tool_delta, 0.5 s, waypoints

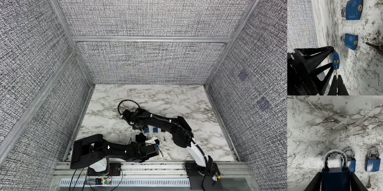R -12 822 386, 11 95 28, 99 -12 3, 46. L -11 803 317, 1 48 88, -1 88 -48, 1. Camera 887, 0 77 64, 100 -1 0

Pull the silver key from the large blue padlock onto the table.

R491464519501515505454 L467535506476498501499
